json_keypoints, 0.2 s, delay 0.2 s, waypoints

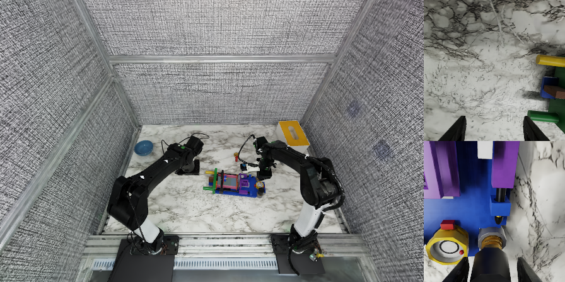R 317 -201 58, 1 1 -100, 100 -7 1, 47. L 300 164 132, 25 1 -97, 0 -100 -1, 54. Camera -138 52 897, 64 0 -77, 0 -100 -1
{"right": {"points": [315.7, -202.3, 177.7, 283.9, -198.7, 57.2, 350.9, -203.2, 58.1]}, "left": {"points": [269.8, 162.7, 248.7, 299.6, 127.4, 132.0, 299.4, 201.3, 133.0]}}

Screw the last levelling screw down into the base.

{"right": {"points": [315.4, -200.8, 178.4, 286.4, -196.8, 57.8, 349.7, -201.2, 59.1]}, "left": {"points": [269.8, 162.4, 248.3, 299.7, 127.1, 131.6, 299.2, 201.2, 132.6]}}
